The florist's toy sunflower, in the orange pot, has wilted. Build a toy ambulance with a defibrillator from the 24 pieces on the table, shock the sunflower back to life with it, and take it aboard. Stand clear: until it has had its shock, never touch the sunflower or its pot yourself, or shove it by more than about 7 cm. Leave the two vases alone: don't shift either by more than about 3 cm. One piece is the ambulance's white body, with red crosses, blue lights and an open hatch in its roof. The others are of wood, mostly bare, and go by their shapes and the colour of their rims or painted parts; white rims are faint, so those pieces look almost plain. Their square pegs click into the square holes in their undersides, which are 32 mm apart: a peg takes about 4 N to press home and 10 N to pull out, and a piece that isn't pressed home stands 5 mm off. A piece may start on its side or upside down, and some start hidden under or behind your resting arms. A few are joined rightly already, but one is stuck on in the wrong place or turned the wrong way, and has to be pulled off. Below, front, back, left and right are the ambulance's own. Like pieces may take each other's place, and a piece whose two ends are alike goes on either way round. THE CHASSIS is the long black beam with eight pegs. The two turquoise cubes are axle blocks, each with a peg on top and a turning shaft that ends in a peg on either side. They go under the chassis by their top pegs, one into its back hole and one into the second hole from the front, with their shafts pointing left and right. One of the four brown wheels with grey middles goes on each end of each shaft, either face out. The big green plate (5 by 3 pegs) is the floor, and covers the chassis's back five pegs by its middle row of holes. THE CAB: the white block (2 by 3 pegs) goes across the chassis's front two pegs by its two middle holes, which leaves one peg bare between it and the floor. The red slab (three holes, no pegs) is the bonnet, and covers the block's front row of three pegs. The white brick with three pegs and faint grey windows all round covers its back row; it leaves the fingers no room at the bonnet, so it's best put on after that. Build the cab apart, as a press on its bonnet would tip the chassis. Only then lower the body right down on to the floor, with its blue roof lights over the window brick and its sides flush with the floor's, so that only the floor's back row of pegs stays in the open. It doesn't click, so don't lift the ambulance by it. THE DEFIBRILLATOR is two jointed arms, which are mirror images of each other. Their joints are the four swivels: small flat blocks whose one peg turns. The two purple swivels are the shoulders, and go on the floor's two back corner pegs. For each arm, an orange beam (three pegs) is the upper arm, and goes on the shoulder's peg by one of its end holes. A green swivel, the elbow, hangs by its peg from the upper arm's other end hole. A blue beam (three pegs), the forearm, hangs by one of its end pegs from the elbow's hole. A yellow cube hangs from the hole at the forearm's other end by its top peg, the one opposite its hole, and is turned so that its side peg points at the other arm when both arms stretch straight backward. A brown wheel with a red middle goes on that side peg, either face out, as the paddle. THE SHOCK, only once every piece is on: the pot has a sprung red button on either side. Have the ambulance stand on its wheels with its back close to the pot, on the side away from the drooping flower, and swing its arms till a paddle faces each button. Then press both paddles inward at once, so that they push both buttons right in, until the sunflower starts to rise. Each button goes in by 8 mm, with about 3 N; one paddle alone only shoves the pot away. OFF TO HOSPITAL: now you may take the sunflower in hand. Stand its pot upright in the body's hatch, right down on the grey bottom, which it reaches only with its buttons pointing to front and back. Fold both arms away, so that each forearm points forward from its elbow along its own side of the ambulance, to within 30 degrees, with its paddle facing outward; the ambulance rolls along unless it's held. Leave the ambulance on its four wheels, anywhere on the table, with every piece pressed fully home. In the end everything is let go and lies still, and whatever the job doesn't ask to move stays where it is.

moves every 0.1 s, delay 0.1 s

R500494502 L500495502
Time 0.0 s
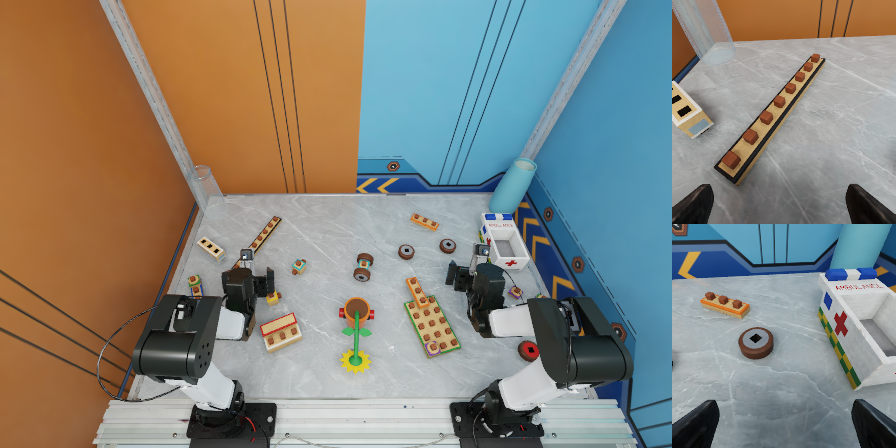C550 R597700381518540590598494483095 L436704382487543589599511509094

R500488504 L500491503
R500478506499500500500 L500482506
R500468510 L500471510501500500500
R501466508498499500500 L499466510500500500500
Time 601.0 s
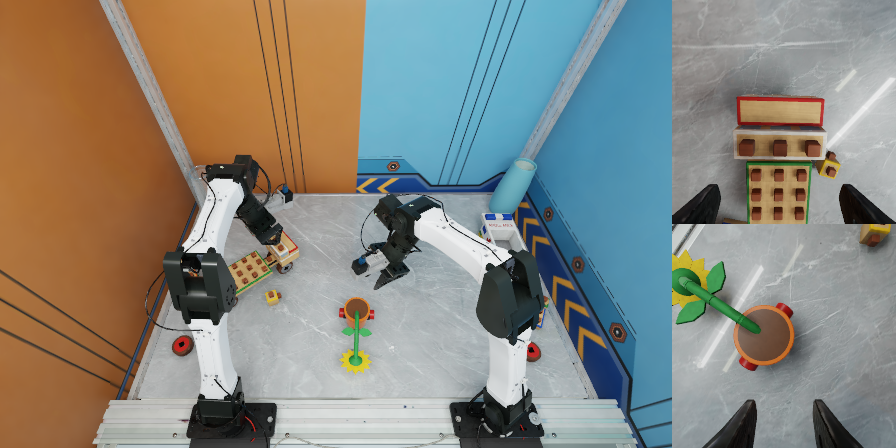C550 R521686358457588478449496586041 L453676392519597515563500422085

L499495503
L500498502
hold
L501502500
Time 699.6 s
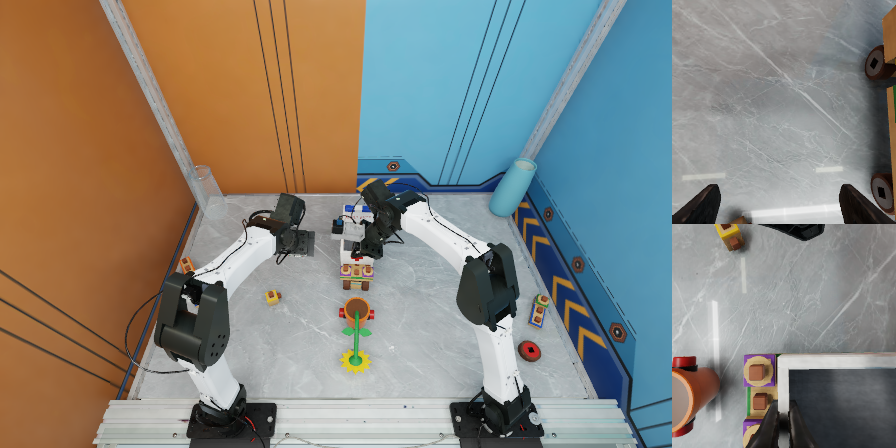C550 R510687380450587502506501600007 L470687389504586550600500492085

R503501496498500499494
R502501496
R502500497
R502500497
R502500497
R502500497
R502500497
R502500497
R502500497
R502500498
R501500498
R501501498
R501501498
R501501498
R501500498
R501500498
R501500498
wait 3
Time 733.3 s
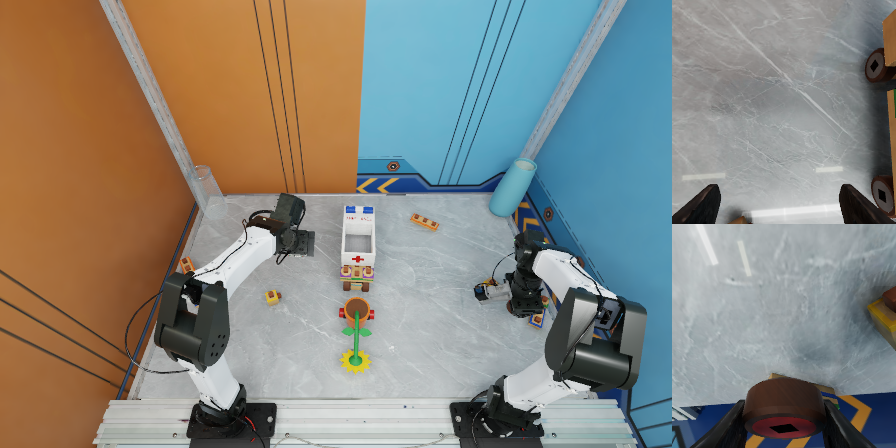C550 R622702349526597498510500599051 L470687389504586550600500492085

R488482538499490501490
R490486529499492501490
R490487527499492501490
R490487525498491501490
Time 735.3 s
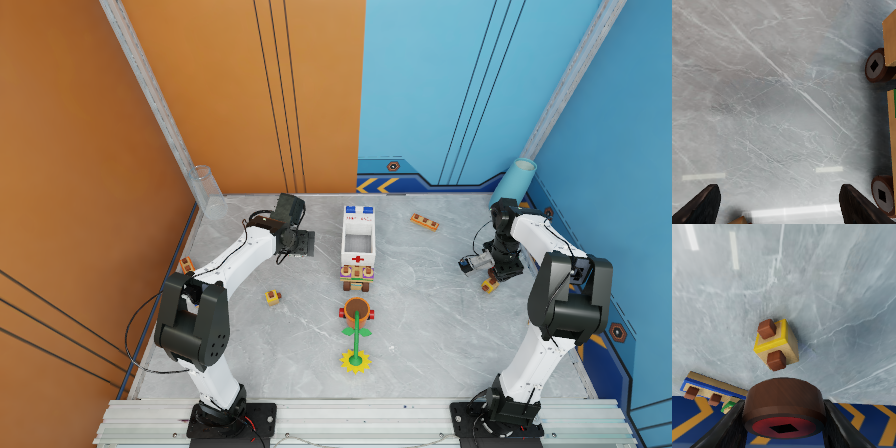C550 R616700373525597503488500599051 L470687389504586550600500492085

R497501502
R497501502
R497501501
R497501501
R497501501
R497501501
R497501501
R497501501
R497501501
R498501501
hold
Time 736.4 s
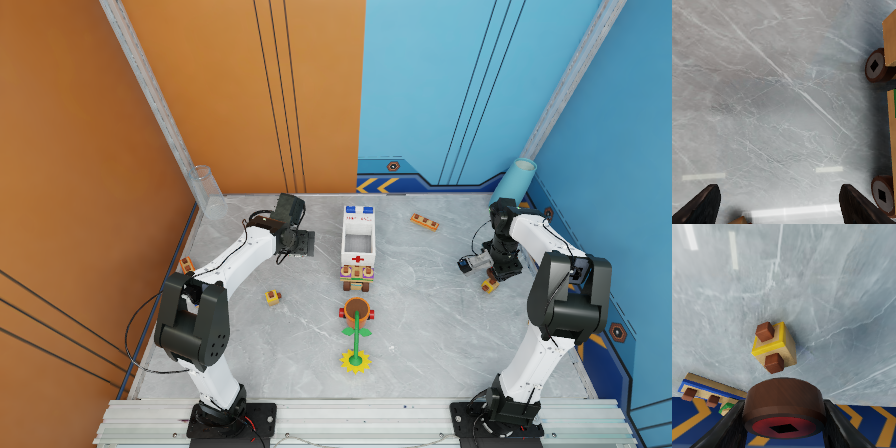C550 R615700374525597503487500599051 L470687389504586550600500492085

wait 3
R501503499
R501505498501501499490
R500505497
R501505497
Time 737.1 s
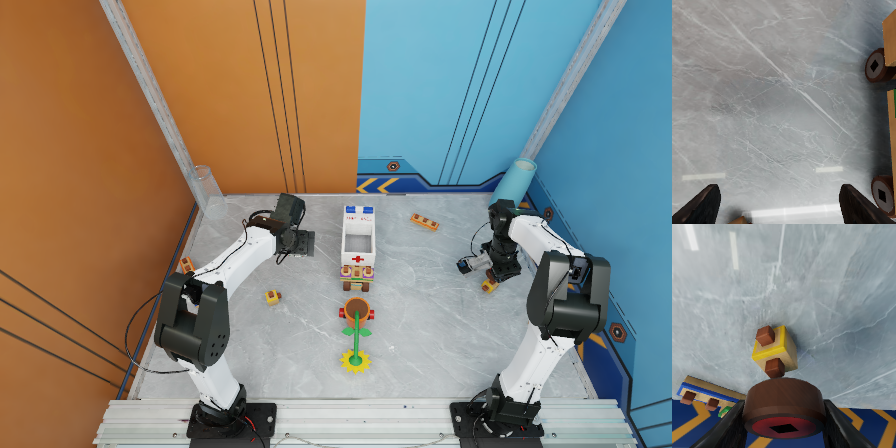C550 R615702373524597502487501599051 L470687389504586550600500492085

R501503499503501499490
R502502500503502499490
R502500500503502499490
R502498501504502499490
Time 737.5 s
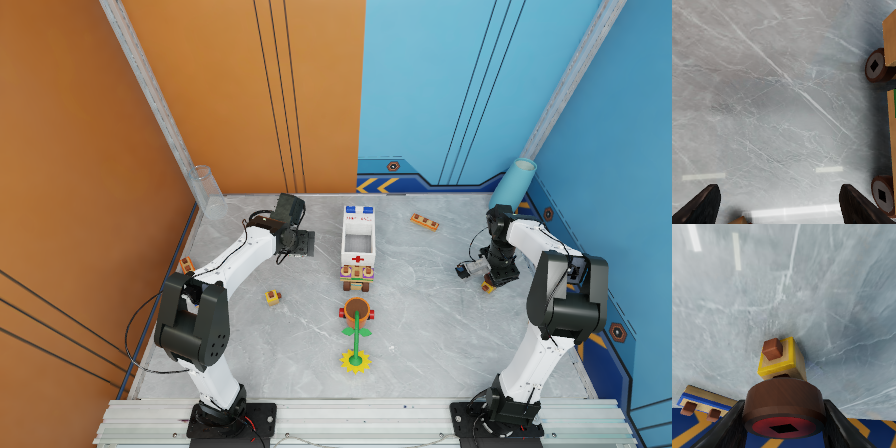C550 R615705372524597502487501599051 L470687389504586550600500492085

R502498500504502499490
R502496500503502499490
R502495500503502499490
R502495500503502499490
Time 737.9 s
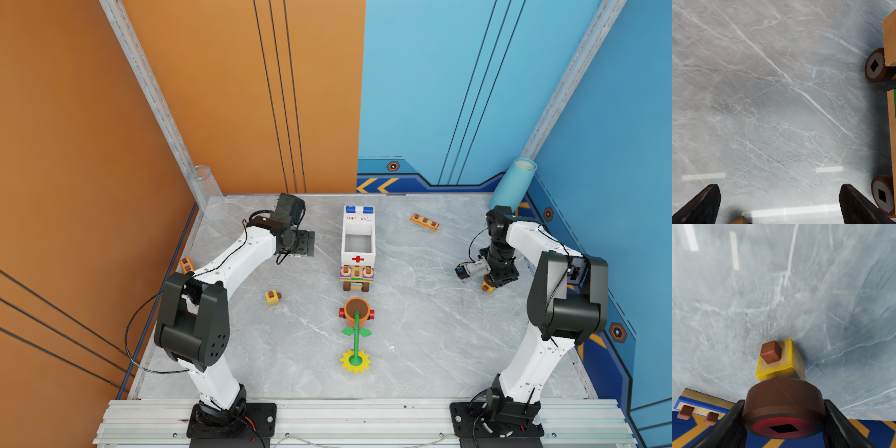C550 R615706372525597503487500599051 L470687389504586550600500492085

R502495500503502499490
R502495500503502499490
R502495500503502499490
R502495500502502499490
R502495500
R502495500
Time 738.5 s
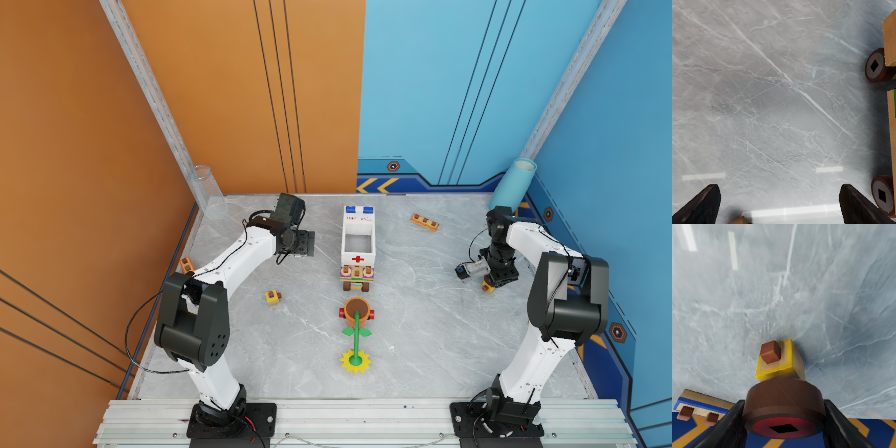C550 R615706372525597504488500599051 L470687389504586550600500492085

R502495500
R502495500
R502495500
R501495500
R501495500
R501495500
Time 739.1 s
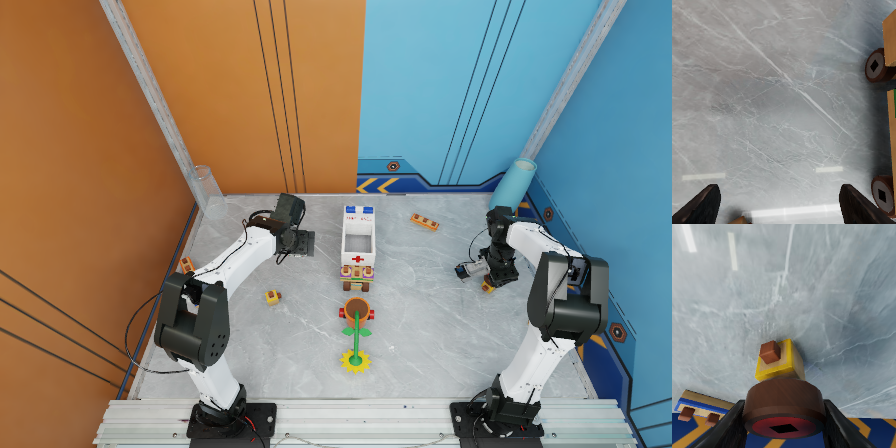C550 R615706372525597504489499599051 L470687389504586550600500492085

R501496500
R501496500
R501496500
R501497500
R501497500
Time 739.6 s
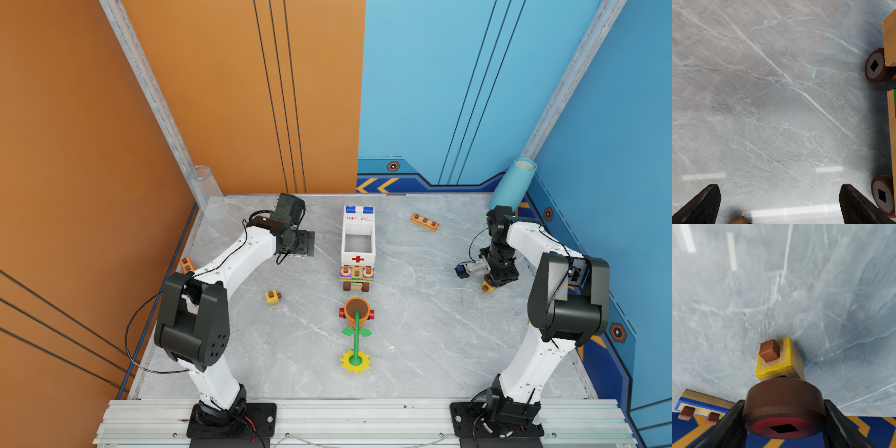C550 R615705372525597504489499599051 L470687389504586550600500492085

R501497500
R501497500
R501497500
R501498500
hold
hold
hold
R502499500
R502499499
R502499500
hold
hold
hold
hold
hold
R501500500
R502500499
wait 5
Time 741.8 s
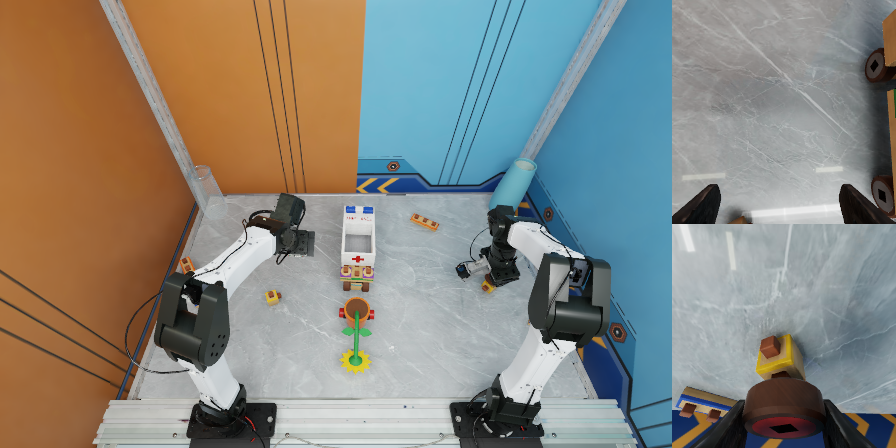C550 R615704372525597505488498599051 L470687389504586550600500492085

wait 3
R500504499498500500490
R500506499
R500508498497501501490
R499511498496501501490
R499513497495500501490
R498515497495500501490
R498516496495500502490
R497516496495500502490
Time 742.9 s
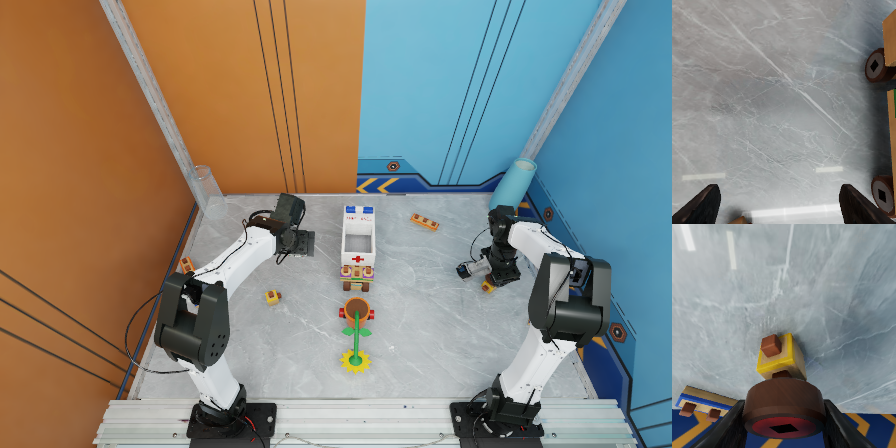C550 R615705372525597504488499599051 L470687389504586550600500492085

R497515496495500502490
R497515496495500502490
R496519494494500503490
R495524492493500504490
R493528489491500505490
R491530487490500506490
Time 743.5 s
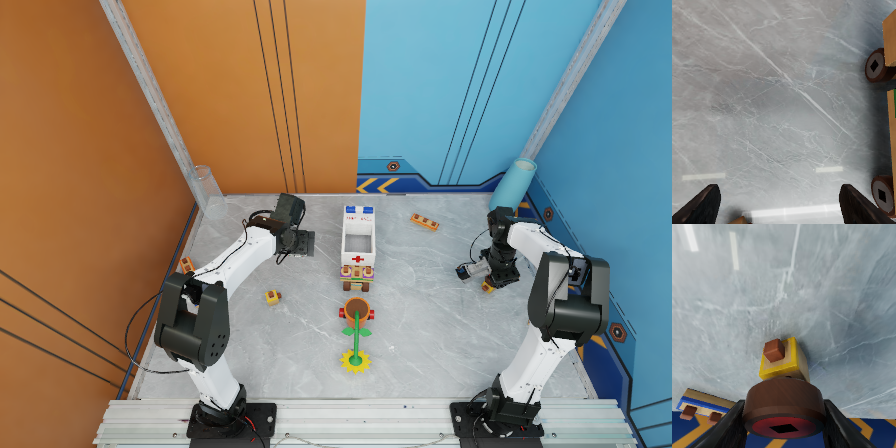C550 R615706371525597502488501599051 L470687389504586550600500492085

R492526488491500505490
R492523489492500505490
R492523489492500505490
R494517493494500504490
R497512497496500502490
R498508500498500501490
R500503503499500500490
R500504503
R500504503
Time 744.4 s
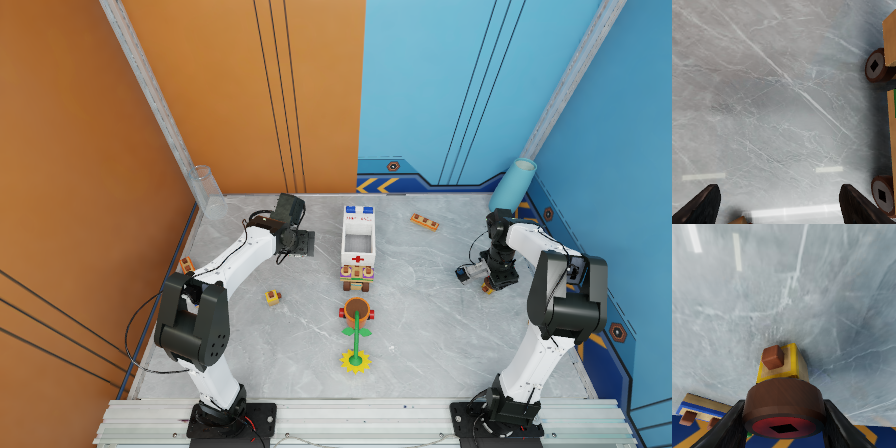C550 R615708371524597501488502599051 L470687389504586550600500492085

R499505502
R499505502
R499505502
R499505502
R499505502
R499505503
R499505502
R499506501
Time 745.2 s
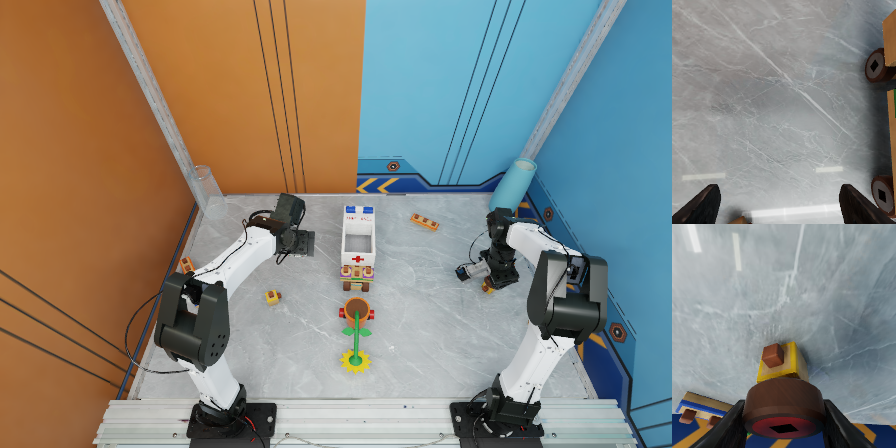C550 R615707371524597501488502599051 L470687389504586550600500492085

R499506501
R499506501
R499506501
R499506501
R499506501
R499505501
R499504500
R499503500
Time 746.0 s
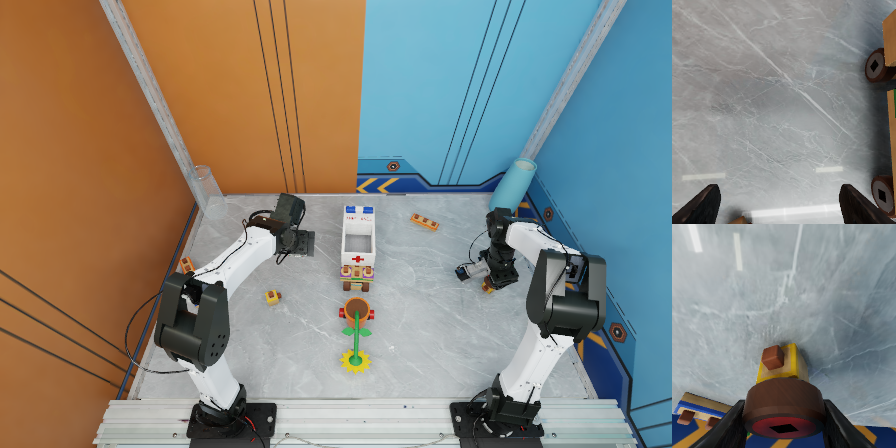C550 R615708371525597500488502599051 L470687389504586550600500492085

R499503500
R500503500
R500503500
R500503500
R499503500
R499503500
R499502500
R500502500
R500502500
R497508495499502501490
R494513491498503503490
R491519486495503504490
R489524481492503506490
R490523482492502508490
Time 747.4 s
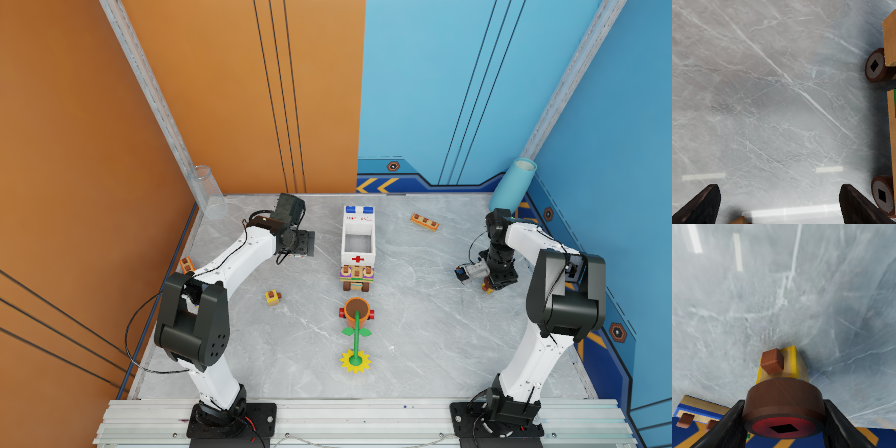C550 R615708371524597500489502599051 L470687389504586550600500492085

R492522482492502511490
R491522481493502511490
R490522480494502511490
R489523479495501508490
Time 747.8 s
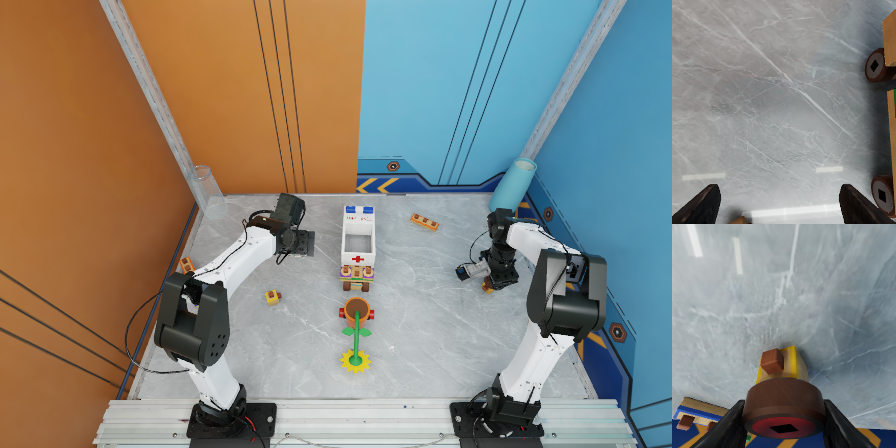C550 R616708371522597501490501600051 L470687389504586550600500492085

R488524478496501505490
R487524479494500502490
R486524481491500499490
R489524481489501499490
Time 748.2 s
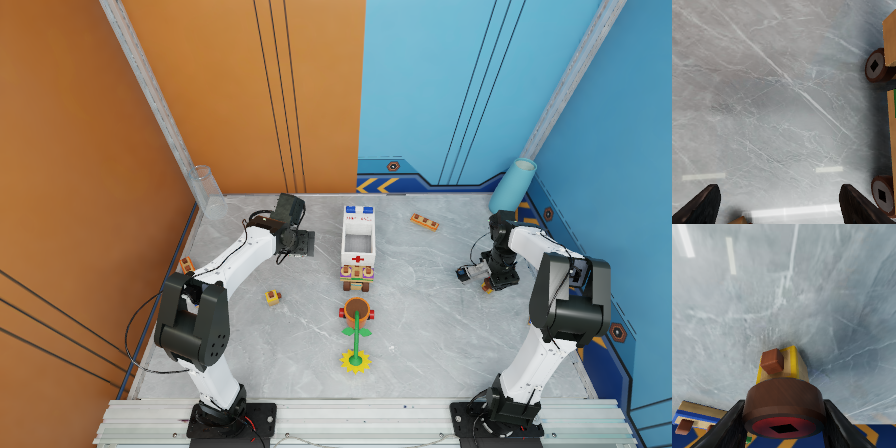C550 R615708371524597505490498599051 L470687389504586550600500492085

R490523482488501501490
R491523483487502503490
R491523484487502504490
R492523485487502506490
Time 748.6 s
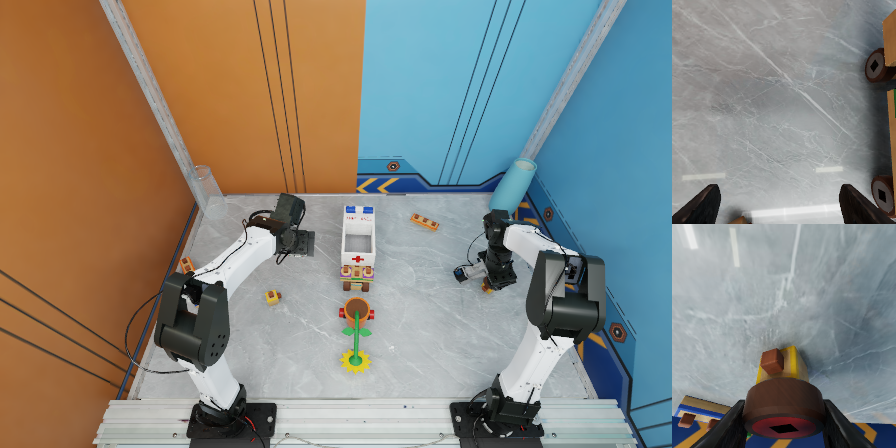C550 R615708371527596501490501599051 L470687389504586550600500492085

R492522486488502508490
R493522485490502510490
R492522484492502511490
R490523482495501510490
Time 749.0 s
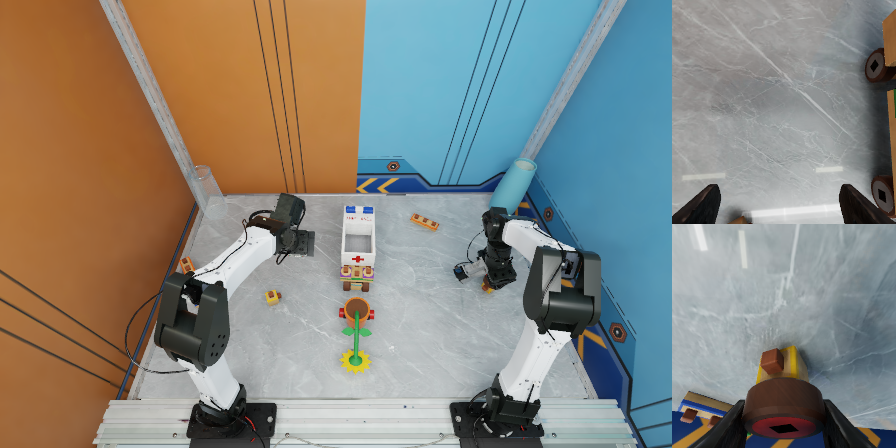C550 R615708372526597497490505599051 L470687389504586550600500492085

R489523481496501507490
R491517486498500504490
R494511491499500502490
R497505496500500501490
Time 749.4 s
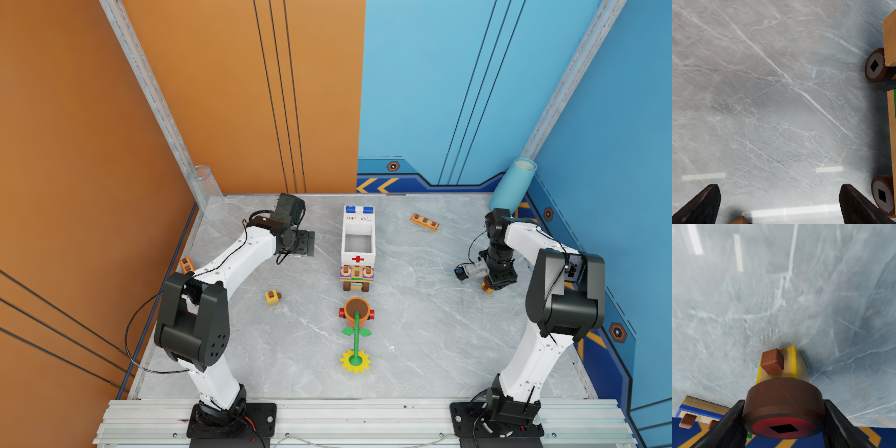C550 R615708371525597500491502600051 L470687389504586550600500492085

R500499500502501500490
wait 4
R501492501502500499490
R502484503503500499490
R502474504504500498490
R503466506504500498490
R503463504504500498490
R503464500503500497490
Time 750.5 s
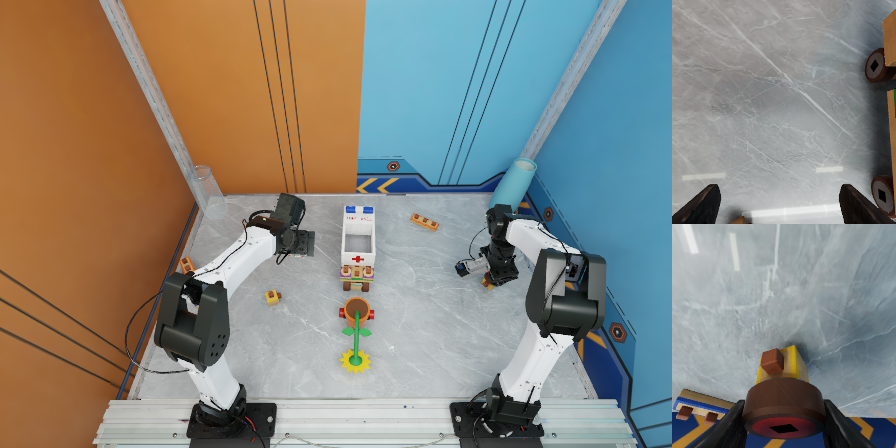C550 R616705374525597502491500600051 L470687389504586550600500492085

R502472496502500498490
R501478494
R501481494
R501482496502500498490
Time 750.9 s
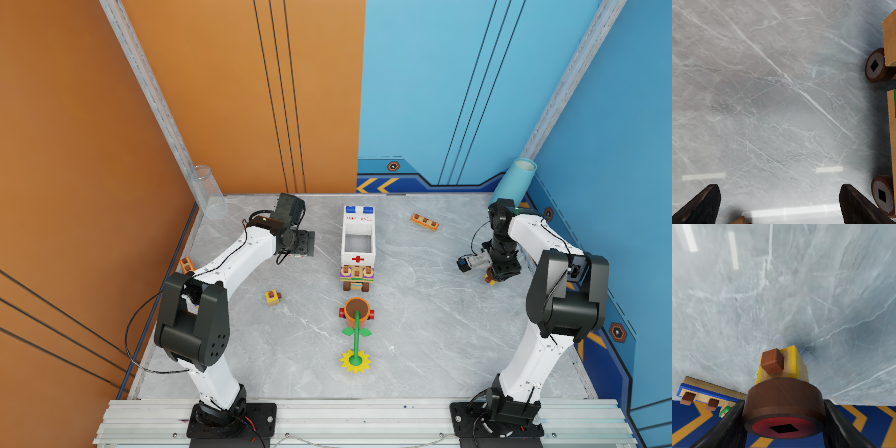C550 R616702374526597502491500600051 L470687389504586550600500492085

R501482497503500498490
R501482497503500498490
R501482498503500498490
R501482498503500498490
R502482498503500498490
R502482498504501499490
R502482498504501499490
R501482498504500499490
R501482498504500499490
R501482498504500499490
R501483498503500499490
R501483498503500499490
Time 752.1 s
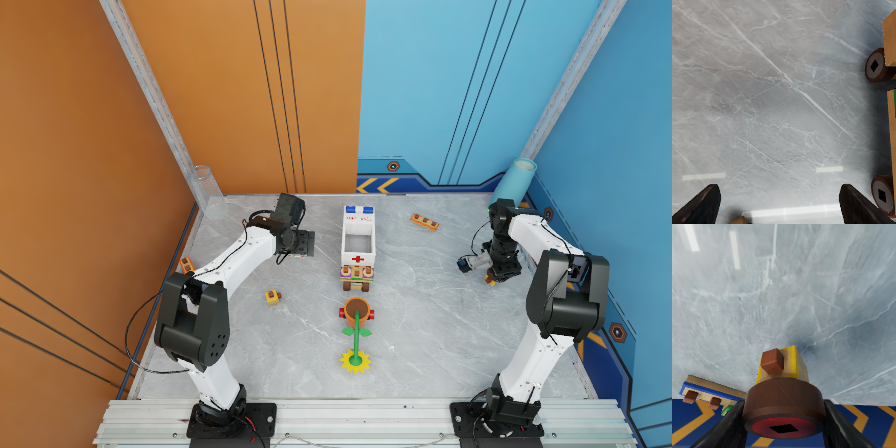C550 R616701374526597502491500600051 L470687389504586550600500492085

R501485498
R501488498
R501489499
R501490500
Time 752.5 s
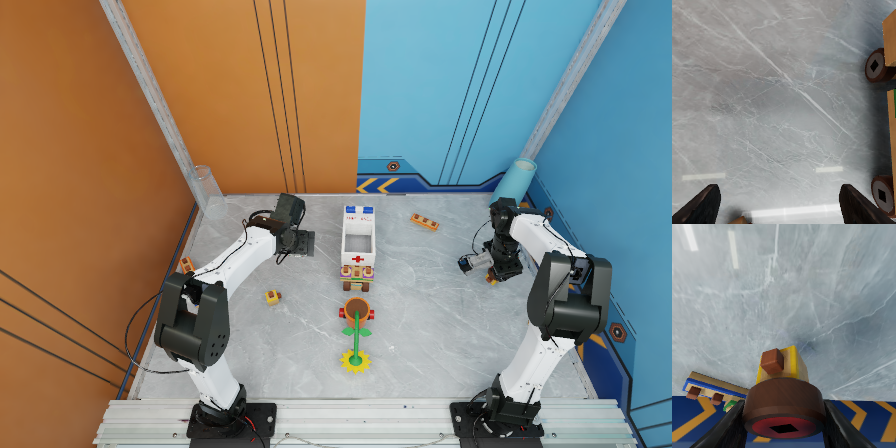C550 R616699373526596503491499600051 L470687389504586550600500492085

R501492500
R501493499
R501493499
R501493499
R501493499
R501493499
R501494500
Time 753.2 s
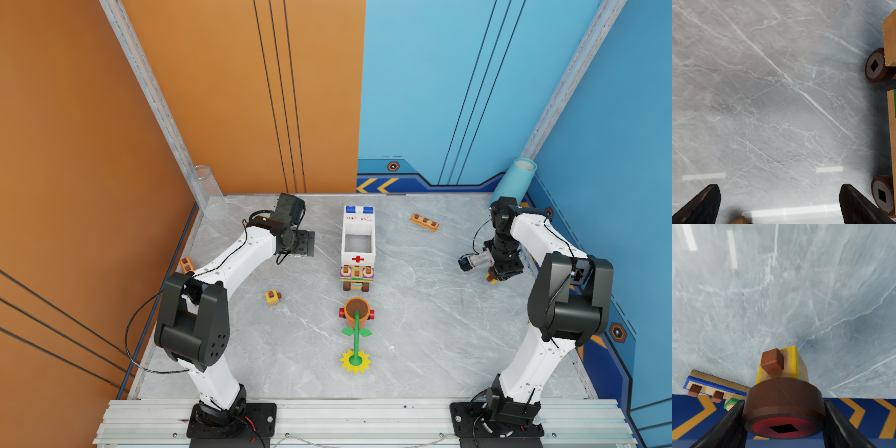C550 R616698373526596504491499600051 L470687389504586550600500492085

R501496500
hold
hold
hold
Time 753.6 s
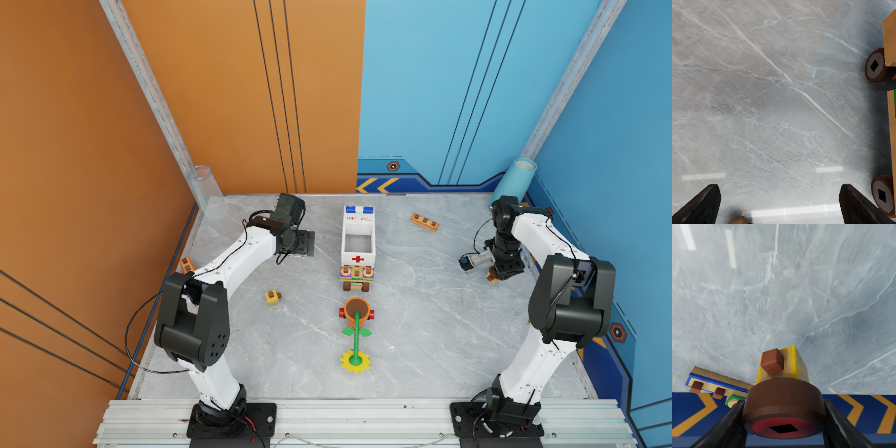C550 R616697373526596504491498600051 L470687389504586550600500492085

R496497499499500503490
R491494498497500507490
R481497496494501517490
R471504492491502525490
R464514488487503531490
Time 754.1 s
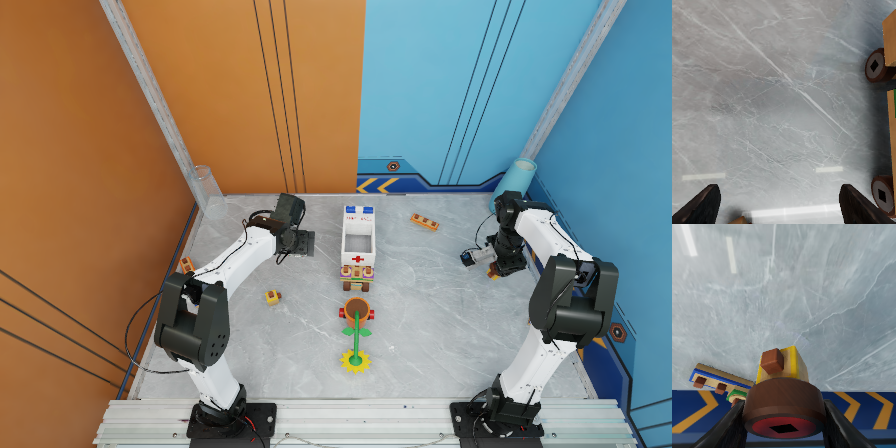C550 R614692374518598505492497600051 L470687389504586550600500492085

R458522484484503535490
R455523484483504536490
R454518484485505537490
R454515485486507537490
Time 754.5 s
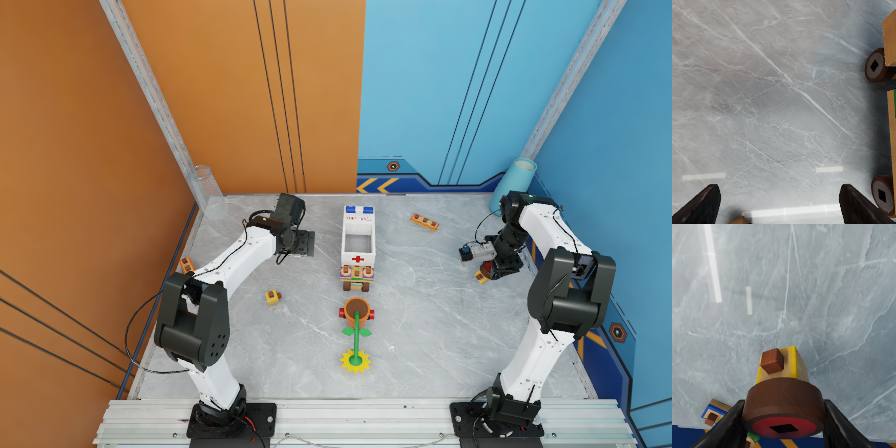C550 R605696371490599493495506600051 L470687389504586550600500492085

R454513486486508537490
R455512487486509536490
R455510488487510536490
R455508488487511535490
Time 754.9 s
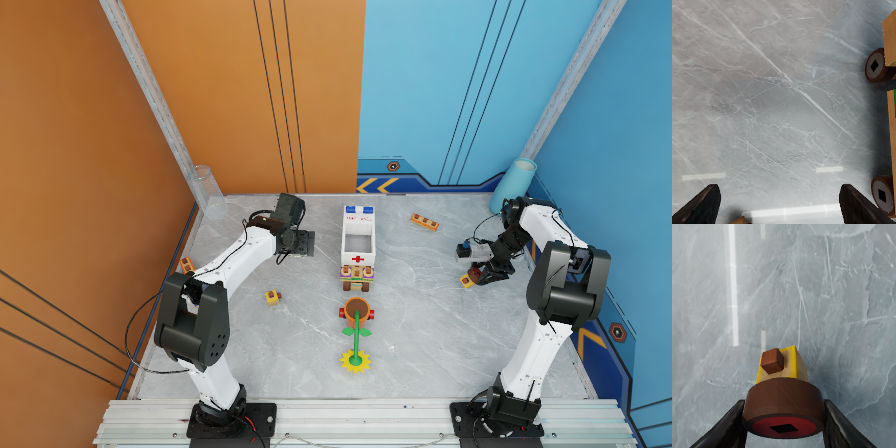C550 R597699369464593488498513599051 L470687389504586550600500492085

R455508486486512535490
R456509485485513535490
R458509485485514534490
R460508487486515533490
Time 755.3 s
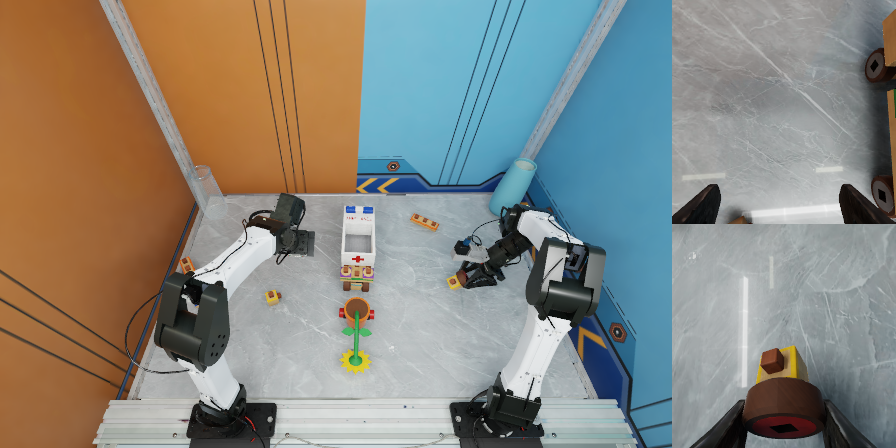C550 R588701367441579486503519598051 L470687389504586550600500492085

R461506490487515532490
R466512494488515528490
R470518497490514525490
R478521499492511519490
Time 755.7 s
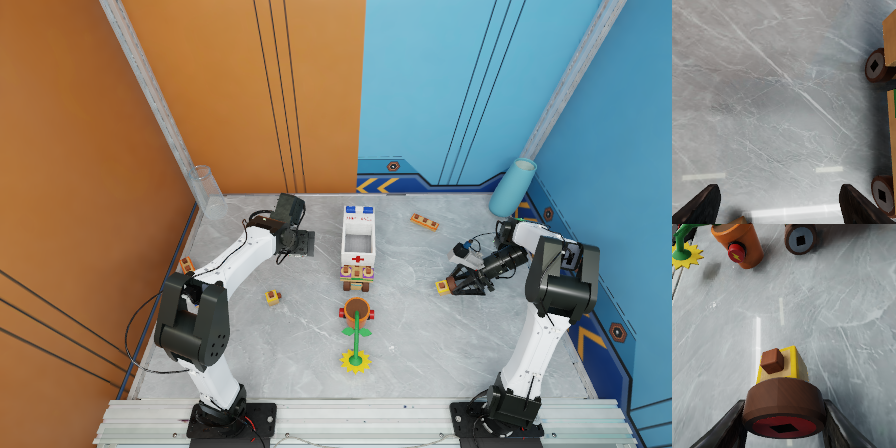C550 R579703363423562487507529596051 L470687389504586550600500492085

R484521501493509514490
R488514502495507511490
R490509500495506509490
R490506498494505509490
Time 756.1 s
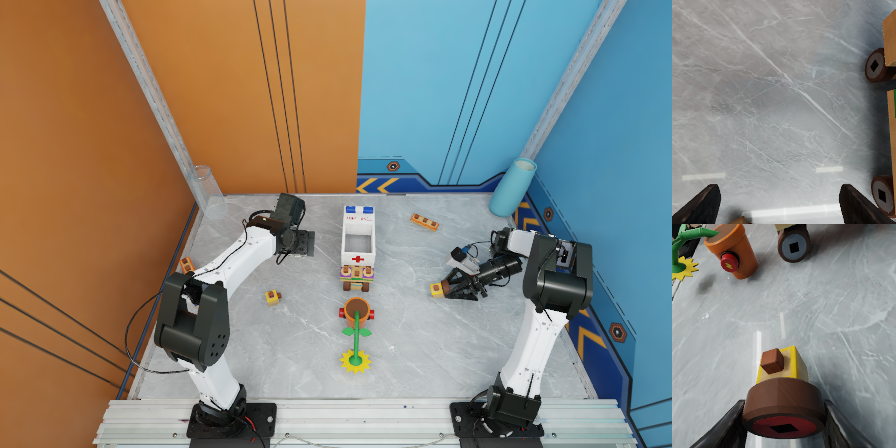C550 R577708364418556490509529595051 L470687389504586550600500492085

R490505497493505508490
R490504496492504508490
R491505496492504508490
R491504495492504508490
R491504495492504508490
R491504496492504508490
R491504496492504508490
R491504496492504508490
R491504496492504508490
R491503496493504508490
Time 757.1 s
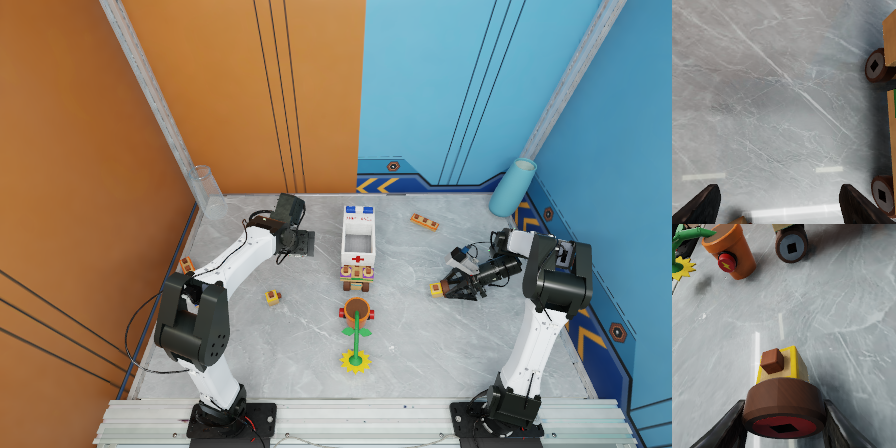C550 R577708365417555490509530595051 L470687389504586550600500492085

R492502496493504507490
R493499496495503505490
R494498496496503504490
R495499496496502504490
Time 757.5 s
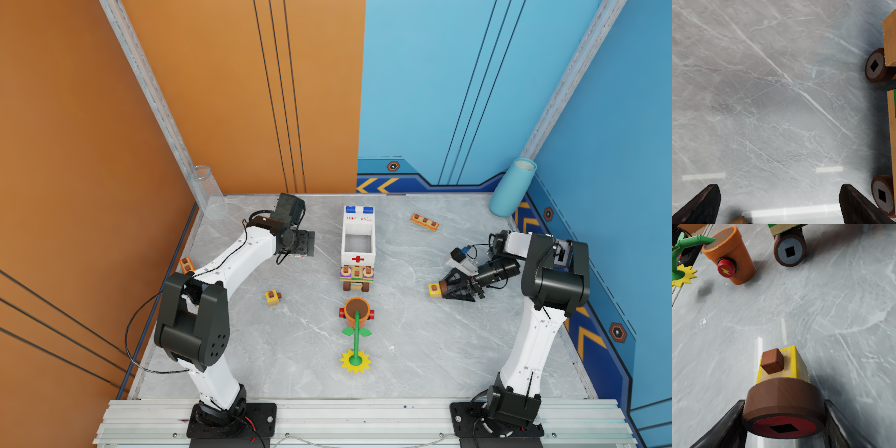C550 R576709364415552491510533594051 L470687389504586550600500492085

R496499496496502504490
R496499497497502503490
R496499497497502503490
R496499496496502503490
R496499497497502503490
R496499497497502503490
R496499497497502503490
R496499496497502503490
R496502496497501503490
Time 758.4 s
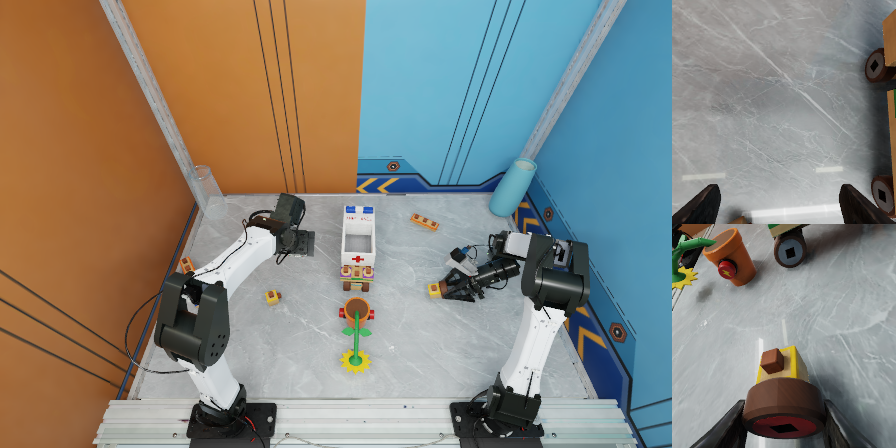C550 R576709364415552491510534594051 L470687389504586550600500492085

R496505497497501502490
R497508498498501502490
R497510498498501502490
R498510499
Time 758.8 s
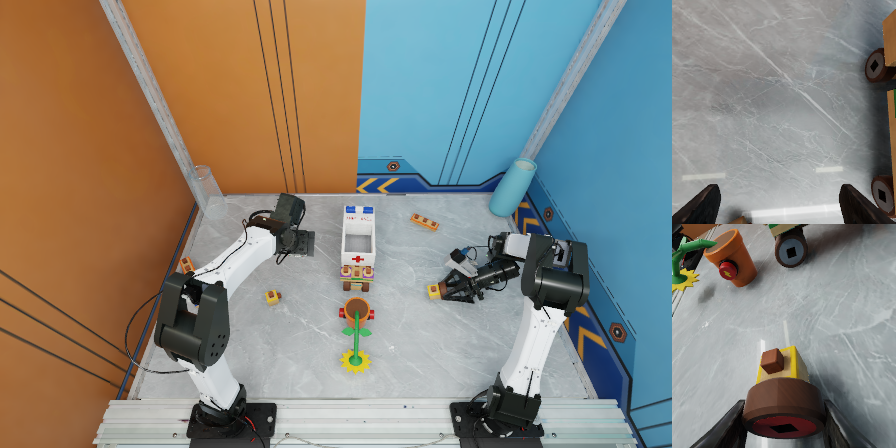C550 R575710363415551490510535593051 L470687389504586550600500492085

R498509500
R498507500
R498505500
R498503499499501502517
